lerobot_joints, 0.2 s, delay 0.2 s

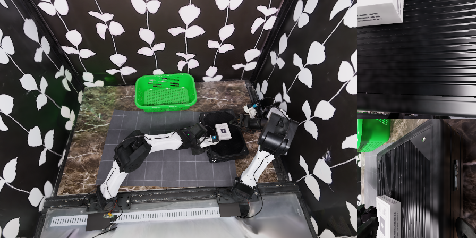R joints -31 113 73 -58 -52 -29, 347 -364 76, 35 70 -62, 4 -67 -74, 92. L joints -63 127 88 -17 7 26, 251 -175 28, 16 -55 -82, -99 -8 -13, 34. Camera -167 -14 979, 54 -3 -84, -6 -100 0
{"right_j1.pos": -31.4, "right_j2.pos": 113.0, "right_j3.pos": 72.9, "right_j4.pos": -57.7, "right_j5.pos": -51.7, "right_j6.pos": -29.1, "right_grip.pos": 99, "left_j1.pos": -63.0, "left_j2.pos": 126.5, "left_j3.pos": 87.6, "left_j4.pos": -17.3, "left_j5.pos": 6.6, "left_j6.pos": 26.3, "left_grip.pos": 36}

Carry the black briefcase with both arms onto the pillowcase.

{"right_j1.pos": -31.4, "right_j2.pos": 113.0, "right_j3.pos": 72.8, "right_j4.pos": -57.8, "right_j5.pos": -52.0, "right_j6.pos": -29.2, "right_grip.pos": 100, "left_j1.pos": -62.9, "left_j2.pos": 126.6, "left_j3.pos": 88.0, "left_j4.pos": -17.2, "left_j5.pos": 6.7, "left_j6.pos": 26.4, "left_grip.pos": 0}
